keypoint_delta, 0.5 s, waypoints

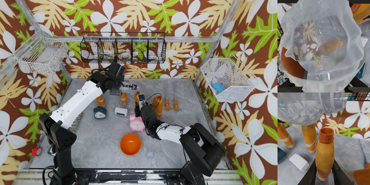R 3 648 441, -30 26 92, 95 -1 32, 35. L -114 550 498, 9 77 63, -13 64 -76, 73. Camera 800, 0 78 63, 100 0 0

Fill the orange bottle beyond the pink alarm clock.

R502495499520493509482494496 L496496498482492509490510490
